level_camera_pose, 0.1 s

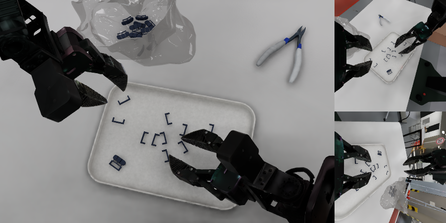R -34 797 246, -71 50 50, 57 -1 82, 37. L -150 714 328, 38 93 0, -84 34 -42, 36. Camera 852, -7 92 37, 100 7 0
R492699312429550550557499582037 L463679332538593500416534458036

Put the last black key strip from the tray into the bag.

R491698309430550551559500581037 L463681328533594497409531472037
